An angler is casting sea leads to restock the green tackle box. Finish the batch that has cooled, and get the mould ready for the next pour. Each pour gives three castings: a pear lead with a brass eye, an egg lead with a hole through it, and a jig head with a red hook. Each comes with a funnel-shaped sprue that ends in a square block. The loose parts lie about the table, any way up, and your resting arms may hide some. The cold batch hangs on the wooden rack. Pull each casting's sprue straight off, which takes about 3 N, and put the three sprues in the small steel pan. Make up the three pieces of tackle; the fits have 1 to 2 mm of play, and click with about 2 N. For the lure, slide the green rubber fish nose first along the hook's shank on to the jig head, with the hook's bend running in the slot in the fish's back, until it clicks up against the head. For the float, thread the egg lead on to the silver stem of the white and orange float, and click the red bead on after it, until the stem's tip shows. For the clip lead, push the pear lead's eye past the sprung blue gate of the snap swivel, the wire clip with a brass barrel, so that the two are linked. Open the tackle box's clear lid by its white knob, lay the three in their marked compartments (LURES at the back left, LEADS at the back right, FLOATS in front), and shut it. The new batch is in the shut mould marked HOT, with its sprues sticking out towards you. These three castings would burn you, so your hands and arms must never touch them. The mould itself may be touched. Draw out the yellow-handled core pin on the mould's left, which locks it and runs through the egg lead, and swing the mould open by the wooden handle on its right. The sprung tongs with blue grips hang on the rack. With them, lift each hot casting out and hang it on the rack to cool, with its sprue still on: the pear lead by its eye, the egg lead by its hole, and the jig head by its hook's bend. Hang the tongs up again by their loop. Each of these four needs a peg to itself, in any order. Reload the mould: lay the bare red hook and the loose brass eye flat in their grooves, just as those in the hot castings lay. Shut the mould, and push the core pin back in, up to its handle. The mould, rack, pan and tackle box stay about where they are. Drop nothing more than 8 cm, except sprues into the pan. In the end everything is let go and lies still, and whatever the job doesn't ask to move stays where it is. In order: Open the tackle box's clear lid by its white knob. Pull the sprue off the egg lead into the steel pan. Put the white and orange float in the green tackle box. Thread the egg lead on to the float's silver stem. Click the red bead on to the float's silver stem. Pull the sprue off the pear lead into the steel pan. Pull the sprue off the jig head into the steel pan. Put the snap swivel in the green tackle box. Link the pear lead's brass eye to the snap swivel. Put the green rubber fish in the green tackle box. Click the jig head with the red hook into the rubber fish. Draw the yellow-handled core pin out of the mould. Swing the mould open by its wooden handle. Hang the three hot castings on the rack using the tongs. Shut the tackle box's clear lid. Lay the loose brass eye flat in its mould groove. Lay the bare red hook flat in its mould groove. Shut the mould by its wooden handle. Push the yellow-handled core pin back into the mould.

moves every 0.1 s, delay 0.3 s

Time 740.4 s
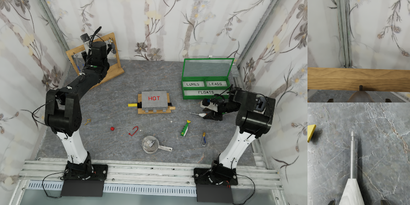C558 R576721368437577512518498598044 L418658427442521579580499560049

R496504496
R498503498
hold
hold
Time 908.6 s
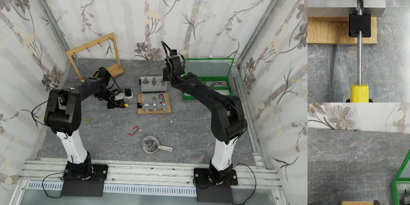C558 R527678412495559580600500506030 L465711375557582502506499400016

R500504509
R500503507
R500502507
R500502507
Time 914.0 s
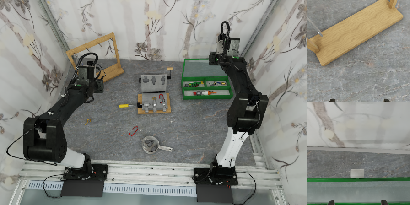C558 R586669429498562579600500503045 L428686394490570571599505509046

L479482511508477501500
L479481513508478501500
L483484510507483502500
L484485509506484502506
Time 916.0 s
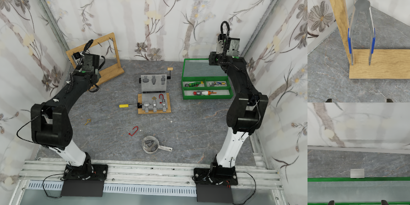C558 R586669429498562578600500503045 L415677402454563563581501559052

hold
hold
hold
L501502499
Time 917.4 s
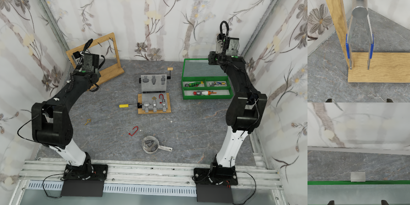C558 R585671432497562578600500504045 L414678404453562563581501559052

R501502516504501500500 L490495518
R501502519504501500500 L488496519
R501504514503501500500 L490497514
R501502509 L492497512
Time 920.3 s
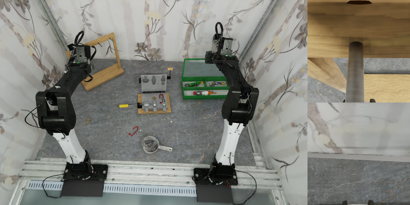C558 R585678441499561579600499503020 L405679418454562564581499558021

R499502499 L500501498
R499502499 L500501498
R499502499
R498502499
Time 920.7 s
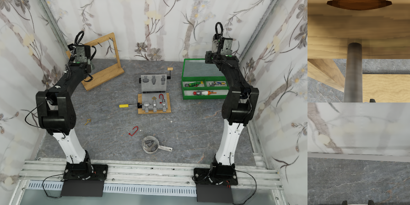C558 R585678441499561579600499503020 L405679418454562564581500558021

R499502500
R499502499
R499501499
R499501500
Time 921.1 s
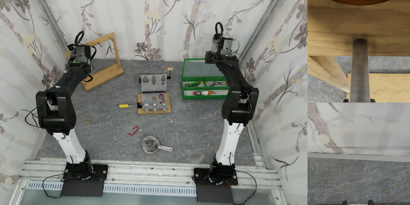C558 R585678441499561579600499503020 L405679417454562563581500559021

R499501500
R499501499
R499501499
R499501499
hold
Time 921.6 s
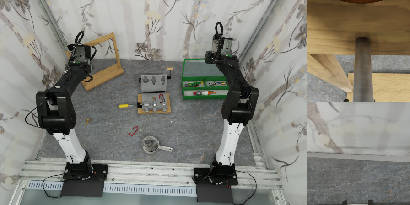C558 R585678441498562579600499503020 L405679417454562563581500559021

R501499486497500500490 L503496497
R504495473493500500490 L506492494
R504496459490500500490 L513490485
R505497449488500500490 L520488476
R505501446487500500490 L528488468501502500490
R505506447487500500490 L531490463501503500490
R504509454488500500490 L534494466502504500490
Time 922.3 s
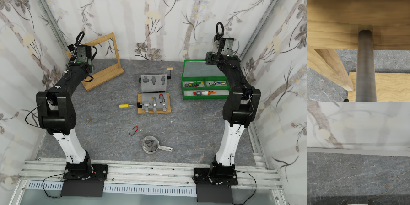C558 R585677436499565576600499503020 L406679416452562562580501560021

R504511459490500500490 L534498470503505500490
R503512463491500500490 L535499473504506500490
R503513466492500500490 L536498475506507499490
R503515468492500500490 L537495477508507499490
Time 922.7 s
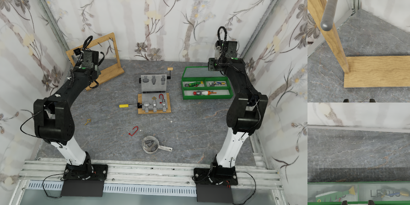C558 R586677422499573568600499503020 L416677406456562565583501556021

R503515470492500500490 L538494478509507499490
R502511478495500500490 L525493486508504499490
R502511481496501500490 L524494486507503499490
R502512482497501500490 L526495484507504499490
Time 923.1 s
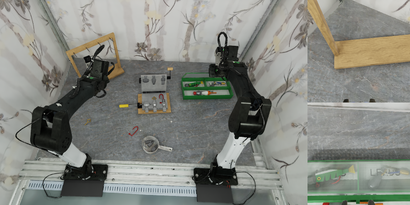C558 R586681412499579561600499503020 L429679398462561569588500548021

R502513482497501500490 L532497478507505499490
R501506489 L525496483506505499490
R501503493502501500490 L523495484507504498490
R501501495504501500490 L524496483507504498490
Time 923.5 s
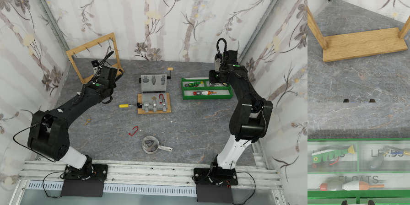C558 R586688404499585553600499504020 L439680393467558574591498542021

R501503493503500500490 L532498478507505499490
R500495498505501500490 L525496483506504498490
R500494499505501500490 L523497484506503498490
R500498497504501500490 L523497483506503498490
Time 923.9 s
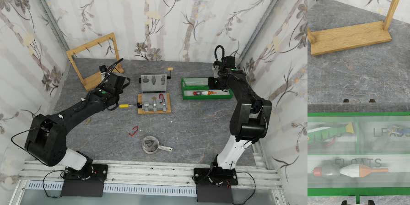C558 R587696398499590544600499504020 L449680388473556579594496535021

R500505494502501500490 L530499478507505499490
R500500496 L523498483506504499490
R501503496501501500490 L521497484506503498490
R501509494499500500490 L522496483506503498490
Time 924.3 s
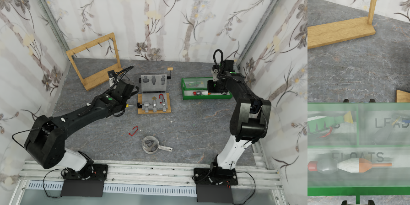C558 R587700396499591542600499504020 L460681382479553582596495528021

R501516492497500500490 L530499479506505498490
R501515493 L522501483505504499490
R500518494497500500490 L520502484505503499490
R499519495496500500490 L522504484505503500490
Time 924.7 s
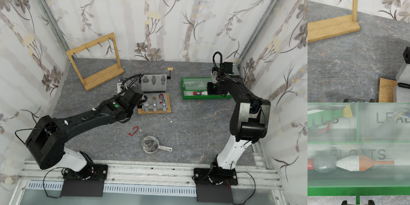C558 R587703395499591541600499504020 L470681377486549586598493521021

R499522495496500500490 L528506481504505500490
R499518496497500500490 L523508484503504501490
R499509497 L516506488503503501490
R498501497 L513504490503502500490
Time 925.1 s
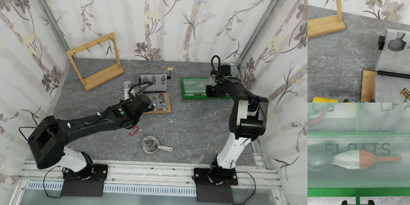C558 R587710393499593536600499504020 L480680371493545589599490513021

R499499497 L512503491503502500490
R499499497 L512504490502502500490
R499499497 L510504492
R499499497 L507503494502501500490
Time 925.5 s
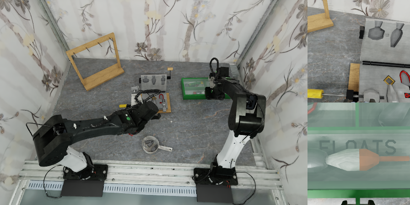C558 R587714393499594534600499504020 L488682367498543590599490507021

R499498497 L506501496
R499497497 L506499496
R499497497 L507499496502501500490
R499498497 L507499496
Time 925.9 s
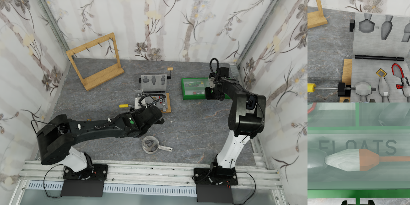C558 R587714393499594535600499504020 L492683364500543590599491505021

R499498497 L504498497
R499498497 L502497499
R499498497 L501497500
R499498498 L500497500
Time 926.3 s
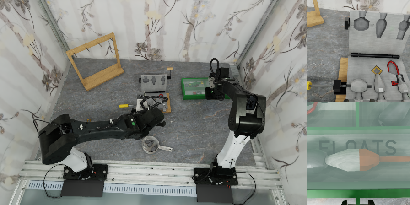C558 R587714393499593535600499504020 L494684363501542591600491503021

R499498499 L500498500
R499498499 L500498500
R499498499
hold
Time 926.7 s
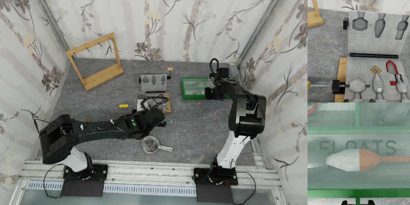C558 R586714393499593536600499504020 L494684363501542591600491503021

hold
hold
hold
hold
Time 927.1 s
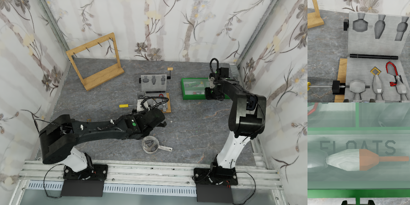C558 R586713393499594535600499504020 L494683363501541591599490503021

L500500500501500500514
L500500500501500500508
L499501500500500500506
L499502499
L499502499
L498502499
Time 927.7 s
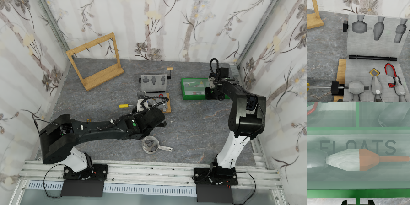C558 R586713393499594535600499504020 L494683363501540592599489503031

L498502499
L498502499
L498502499
L499502499
L499502499
L499502499
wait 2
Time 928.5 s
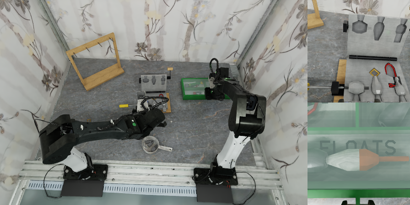C558 R586713393499594535600499504020 L494683363501540592599490504030

hold
hold
hold
R500500501500500500516 L501506502499500502500
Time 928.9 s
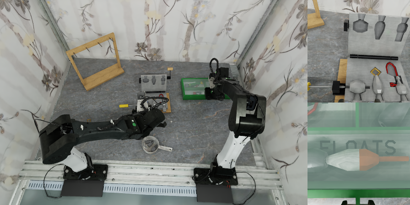C558 R586713393499594535600499504020 L494683363501540591599490504030

R500500501500500500516 L501512504498500504500
R501500501500500500514 L502518506497499505500
R504498506503501499500 L504522506497499506500
R504483504504500499500 L504520507497499505500
R501469499505499500500 L504515508498499504500
R500461497505499501500 L505509508
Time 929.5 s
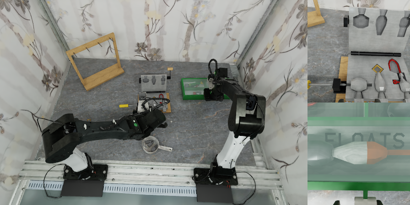C558 R584714391497595532600501505034 L494687363499542591600494504030

R488459502509494505500 L504504508
R478465507511490508500 L503499507
R480481505508491507500 L503496507
R474482507509489509500 L503496507
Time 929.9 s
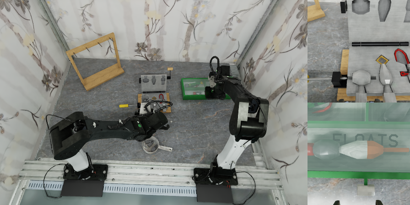C558 R584706390496593536600501506034 L495693363497545589600500504030

R470479510511487510500 L503496507
R476481510510489509500 L503496507
R473477513512488510500 L503497506
R470474515514487511500 L503498503
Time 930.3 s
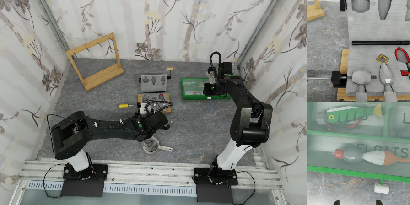C558 R577698391485590542598508516034 L495694363496545589600500504030

R475477514513489509500 L502499501
R471471516515488510500
R469468517516487511500
R475473515514489509500
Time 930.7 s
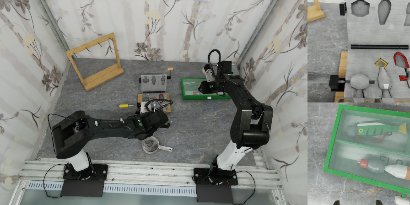C558 R569693393472584546595516528034 L495693365496544590600499505030

R472469516516487510500
R469465517517486511500
R474468516516489509500
R471465516517488510500
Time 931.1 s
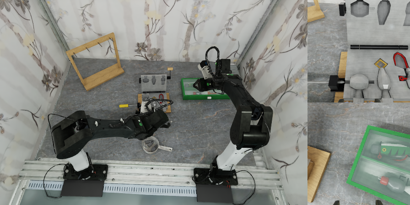C558 R561687395459576550589522540034 L496693365496544590600499505030

R469465516517487512500
R475469514515489510500
R471467516516487511500
R469467516516486512500
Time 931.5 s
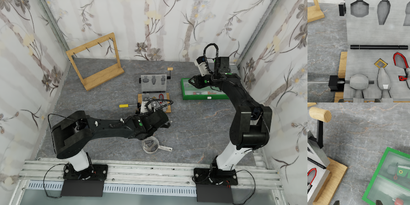C558 R553681398447566553582525552034 L496693365496544590600499505030

R474474515514489510500
R472476515514487510500
R470478516514487511500
R475484515511489510500
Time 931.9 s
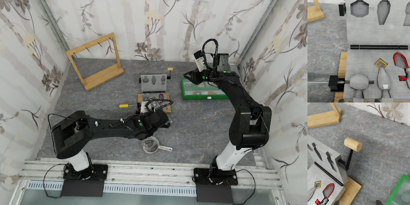C558 R545671401434553553572525565034 L496693365496544590600499505030

R472480515512488511500
R470476515513487512500
R476479514511490510500
R473478513512488511500
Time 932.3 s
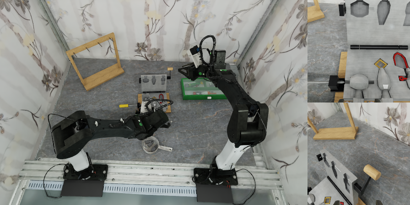C558 R537664403424541550562522575034 L496693365496544590600499505030

R471476513513487513500
R476481513511489511500
R473480512511488511500
R471476512512487512500
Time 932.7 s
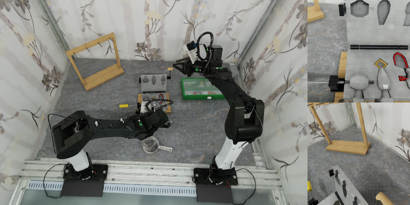C558 R529657406415528544550519584034 L496693365496544590600499505030

R477480512511490510500
R476482510510490510500
R478484510509490510500
R478483511510490510500
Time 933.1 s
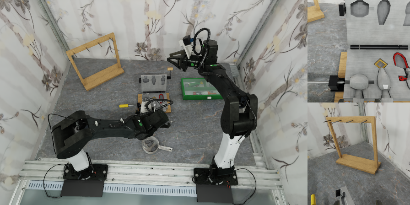C558 R520650409408515536538514592034 L496693365496544590600499505030

R484490509507493508500
R488493507506494507496
R490494508505495506500
R489494509505496506500
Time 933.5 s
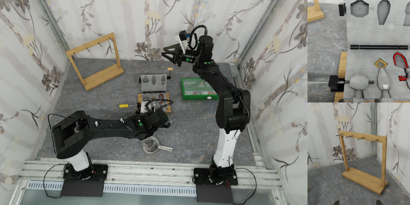C558 R513643411404504526527507596034 L496693365496544590600499505030

R490498509504496505500
R491500508503497504500
R492502509503498504500
R492502509502498504500
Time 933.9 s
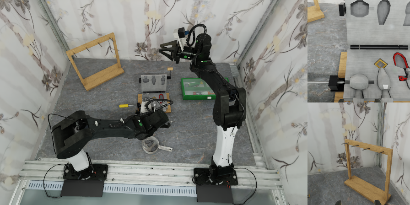C558 R510639412402498520520503598032 L496693365496544590600499505030

R492503509502498504500
R494505509501499503500
R496507509
R498508509
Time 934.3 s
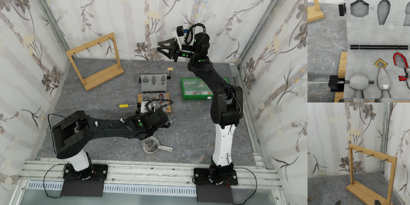C558 R507637412401494516516499599032 L496693365496544590600499505030

R499509509
R499511509
R499512509
R499511509
